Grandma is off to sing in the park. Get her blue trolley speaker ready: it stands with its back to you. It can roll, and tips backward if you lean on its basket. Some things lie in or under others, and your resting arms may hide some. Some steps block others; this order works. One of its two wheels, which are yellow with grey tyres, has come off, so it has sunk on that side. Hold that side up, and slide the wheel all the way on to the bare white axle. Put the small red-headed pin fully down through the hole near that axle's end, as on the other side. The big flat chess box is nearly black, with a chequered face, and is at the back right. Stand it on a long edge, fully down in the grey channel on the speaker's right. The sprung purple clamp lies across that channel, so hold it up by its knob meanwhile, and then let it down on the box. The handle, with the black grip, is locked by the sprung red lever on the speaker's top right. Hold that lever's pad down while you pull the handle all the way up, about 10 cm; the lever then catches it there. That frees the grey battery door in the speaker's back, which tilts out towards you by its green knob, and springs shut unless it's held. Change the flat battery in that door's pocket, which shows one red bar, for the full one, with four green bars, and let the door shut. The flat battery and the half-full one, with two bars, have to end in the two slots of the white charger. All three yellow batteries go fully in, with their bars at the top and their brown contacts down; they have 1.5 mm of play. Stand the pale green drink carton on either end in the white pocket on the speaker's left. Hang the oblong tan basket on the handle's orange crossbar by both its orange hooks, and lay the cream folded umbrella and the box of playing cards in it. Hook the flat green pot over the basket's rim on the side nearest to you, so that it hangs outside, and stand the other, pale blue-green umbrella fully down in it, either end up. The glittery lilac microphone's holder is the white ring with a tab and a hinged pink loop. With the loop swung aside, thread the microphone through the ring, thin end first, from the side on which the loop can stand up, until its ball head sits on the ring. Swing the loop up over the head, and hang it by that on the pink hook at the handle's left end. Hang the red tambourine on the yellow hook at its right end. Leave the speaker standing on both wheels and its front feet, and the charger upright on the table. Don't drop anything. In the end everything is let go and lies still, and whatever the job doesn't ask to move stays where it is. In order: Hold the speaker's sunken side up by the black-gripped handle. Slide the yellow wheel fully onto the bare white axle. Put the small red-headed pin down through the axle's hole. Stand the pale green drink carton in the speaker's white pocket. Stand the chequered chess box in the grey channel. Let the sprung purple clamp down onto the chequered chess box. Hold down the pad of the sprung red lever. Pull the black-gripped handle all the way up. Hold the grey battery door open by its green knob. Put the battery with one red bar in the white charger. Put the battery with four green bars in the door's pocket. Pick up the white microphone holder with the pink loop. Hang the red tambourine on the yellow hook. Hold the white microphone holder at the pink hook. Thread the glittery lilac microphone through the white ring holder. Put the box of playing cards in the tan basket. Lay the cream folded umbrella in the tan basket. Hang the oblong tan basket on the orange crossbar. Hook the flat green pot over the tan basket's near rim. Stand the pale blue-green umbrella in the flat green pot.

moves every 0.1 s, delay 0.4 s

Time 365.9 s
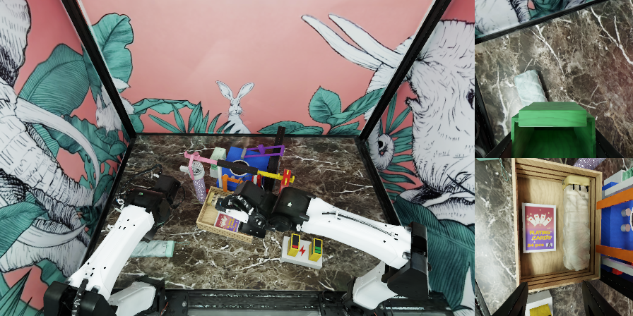C551 R509669331469587538528470591054 L429685333454586523542498591064

R519480470492496524500 L516490486502514504490
R519483471492496522500 L514490488503513504490
R519482471492496521500 L517490488503516503490
R517483471492495521500 L521489489503518502490
R509487479494496516500 L525488490502521500490
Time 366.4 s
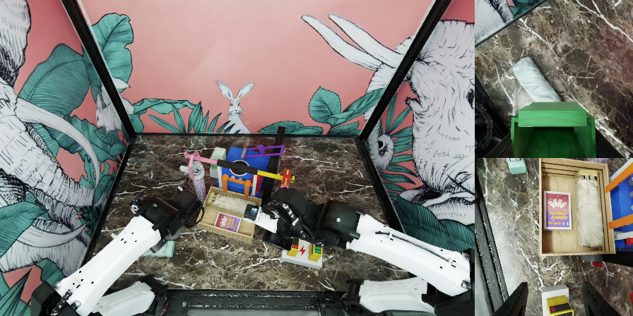C551 R522665320448581528530486594054 L441683326458585532565504576064

R502489486496497511500 L526487491502522499490
R495491493498497507500 L528486493501523497490
R495494496499498505500 L530486493500524496490
R496494497499499505500 L532487494498524496490
R496494497500499505500 L534488493497526496490
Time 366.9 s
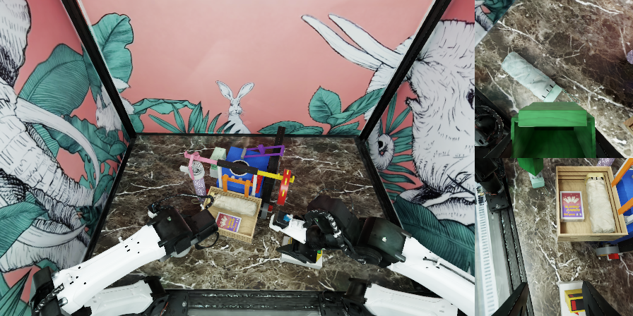C551 R529662312435573522529497596054 L451682320467585542584507553064

R496494498500500505500 L537490495496527495490
R497495499501500504500 L540491496496528495490
R498495500501500503500 L543492499497528494490
R499497501 L547493500497530493490
L546495503498528493490
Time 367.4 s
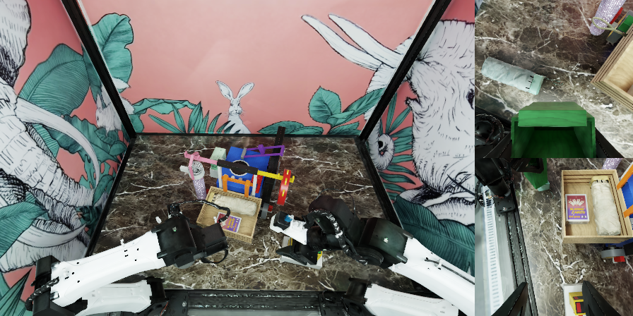C551 R528662312433572520528500596054 L463679317482587546597507525064

L544495505500525493490
L540494506501522493490
L534492505502518492490
L530492505502515492490
L526493505502512493490
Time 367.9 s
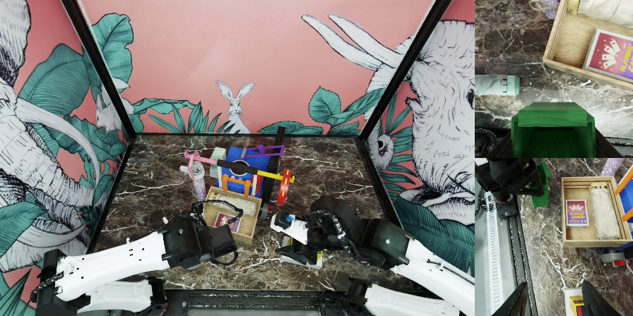C551 R528661312431570520528500596054 L474680316495590544600507497064

L523495505502510493490
L522496506502509493490
L520496505502508493490
L519498505502508494490
L517499505502507495490
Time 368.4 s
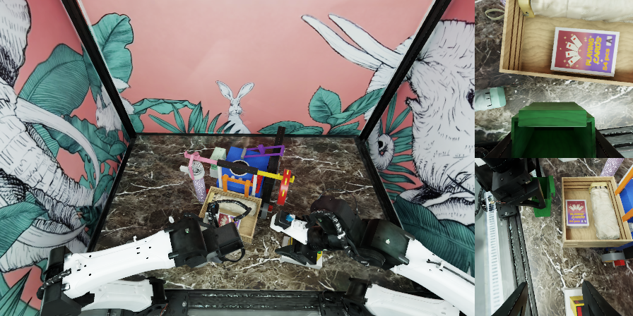C551 R528661312431570520528500596054 L481682317503590543598506481064

L514498504502505496490
L511497504502504495490
L509495503502503495490
L508495503502502495490
L507494503502502495490
